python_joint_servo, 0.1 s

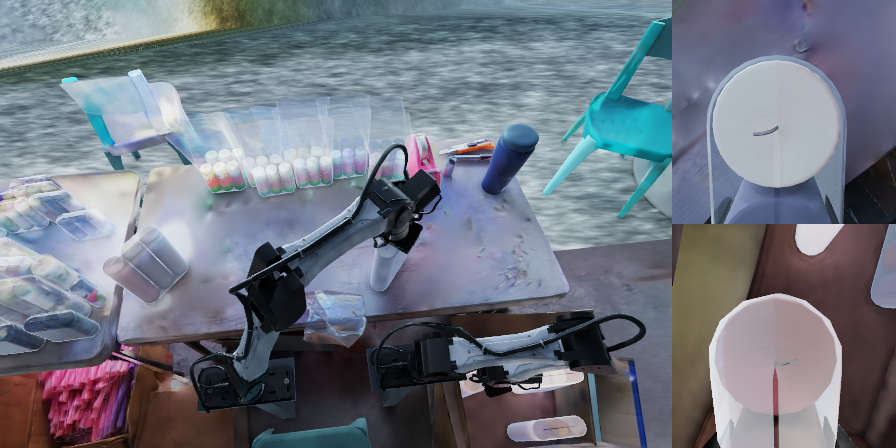R joints -97 149 31 40 -4 -16, -13 -442 -218, 6 -24 -97, -98 -18 -1, 47. L joints -57 118 114 -70 -5 -16, 264 -179 177, 24 -20 -95, -64 -77 0, 48. Camera -148 -11 941, 52 -3 -85, -10 -99 -3
right.servo_j([-1.687, 2.604, 0.545, 0.707, -0.073, -0.285])
right.gripper.move(0.047)
left.servo_j([-1.000, 2.055, 1.996, -1.217, -0.089, -0.284])
left.gripper.move(0.048)

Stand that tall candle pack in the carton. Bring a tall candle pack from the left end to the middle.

right.servo_j([-1.667, 2.698, 0.543, 0.746, -0.043, -0.277])
right.gripper.move(0.003)
left.servo_j([-1.000, 2.051, 1.988, -1.209, -0.089, -0.284])
left.gripper.move(0.005)
